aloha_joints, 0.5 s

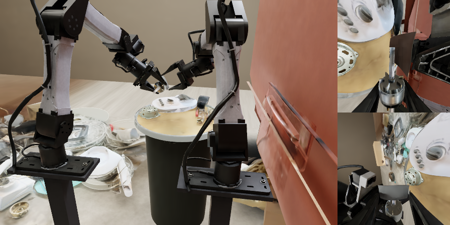R joints 10 117 87 -32 -55 32, 433 -14 143, 13 86 -50, -5 -49 -87, 59. L joints -15 106 77 -35 45 -30, 373 5 135, 11 -76 -64, 1 -64 77, 42. Camera -515 -166 404, 91 14 -38, 15 -99 0
[-0.267, 1.846, 1.338, -0.615, 0.789, -0.516, 0.46, 0.167, 2.040, 1.526, -0.563, -0.960, 0.563, 0.64]

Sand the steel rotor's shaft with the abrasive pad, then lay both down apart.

[-0.271, 1.848, 1.345, -0.645, 0.820, -0.521, 0.00, 0.191, 2.108, 1.585, -0.586, -0.931, 0.508, 0.20]
